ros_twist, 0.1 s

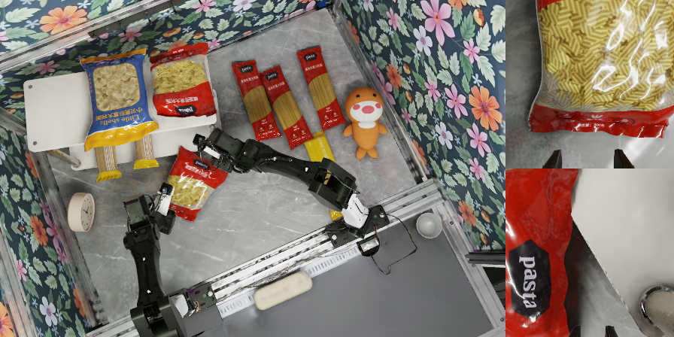R 389 20 90, 36 35 -87, 70 -72 0, 17. L 292 237 83, 32 -31 -90, -71 -71 -1, 38. Camera 51 44 1524, 17 -7 -98, -41 -91 0

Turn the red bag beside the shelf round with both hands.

right_twist: {linear: {x: 0.000, y: 0.004, z: -0.064}, angular: {x: -0.02, y: 0.00, z: -0.02}}
right_gripper: {position: 0.016}
left_twist: {linear: {x: 0.004, y: -0.004, z: -0.062}, angular: {x: -0.01, y: -0.02, z: 0.01}}
left_gripper: {position: 0.037}
